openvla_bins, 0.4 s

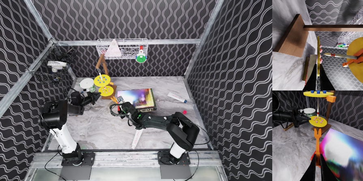R -112 114 830, -55 -25 80, 78 -50 38, 12. L -297 28 944, 69 -44 58, 11 -72 -68, 5. Camera 867, -1 -63 -78

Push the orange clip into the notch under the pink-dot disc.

119 121 134 128 128 128 0 128 128 128 128 128 128 0
